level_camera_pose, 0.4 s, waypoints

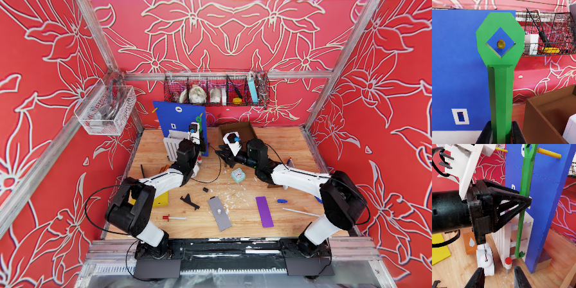R 9 607 498, -85 16 50, 50 0 86, 29. L -83 590 594, 20 0 98, 98 0 -20, 16. Camera 862, -1 75 66, 100 1 0
R502652374415516550550500586029 L479648399520500598598500480016

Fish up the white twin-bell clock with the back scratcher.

R502652374415516550550499586030 L480648402519499598598500481000
